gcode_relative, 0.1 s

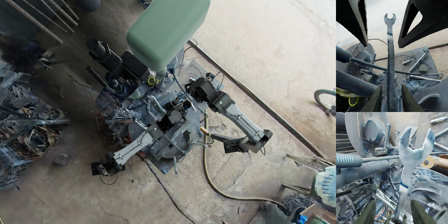R 363 -134 1047, 41 40 -82, -58 -58 -57, 53. L 318 -74 1020, 66 -53 -54, -75 -56 -36, 30. Camera 212 0 2073, 5 0 -100, -16 -99 -1

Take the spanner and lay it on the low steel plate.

T1 G91 G1 X0.2 Y0.4 Z-0.1 A0.0 B0.0 C0.0 S53.9
T2 G91 G1 X0.0 Y0.0 Z0.0 A0.0 B0.0 C0.0 S13.9
